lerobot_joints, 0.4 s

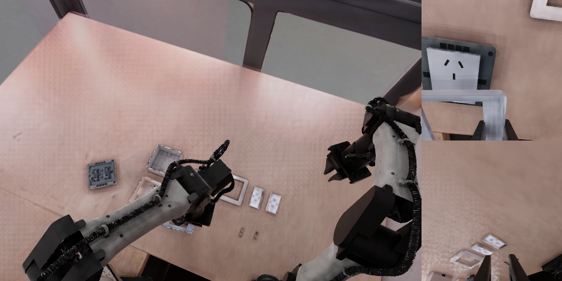R joints -26 107 93 -85 -8 41, 292 -343 127, -9 19 -98, -92 -39 1, 18. L joints -48 93 65 -63 0 -35, 185 27 74, -1 1 -100, -22 -98 -1, 17. Camera 21 -5 839, 46 -1 -89, 2 -100 2
{"right_j1.pos": -25.5, "right_j2.pos": 107.5, "right_j3.pos": 93.0, "right_j4.pos": -84.9, "right_j5.pos": -7.9, "right_j6.pos": 41.0, "right_grip.pos": 19, "left_j1.pos": -47.9, "left_j2.pos": 93.0, "left_j3.pos": 64.7, "left_j4.pos": -62.5, "left_j5.pos": 0.1, "left_j6.pos": -35.0, "left_grip.pos": 18}

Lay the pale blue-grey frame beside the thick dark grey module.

{"right_j1.pos": -25.5, "right_j2.pos": 107.5, "right_j3.pos": 93.0, "right_j4.pos": -84.9, "right_j5.pos": -7.9, "right_j6.pos": 41.0, "right_grip.pos": 19, "left_j1.pos": -60.8, "left_j2.pos": 110.9, "left_j3.pos": 80.2, "left_j4.pos": -58.8, "left_j5.pos": -0.2, "left_j6.pos": -41.2, "left_grip.pos": 1}
